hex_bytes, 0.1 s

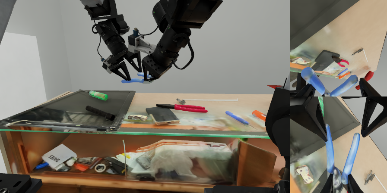R 13 76 498, -36 69 63, 60 -35 72, 24. L -42 73 559, 50 86 6, 51 -35 79, 72. Camera 205, 0 27 96, 100 1 0

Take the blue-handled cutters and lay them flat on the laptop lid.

800800800800800800FFF8008008008008008009C2
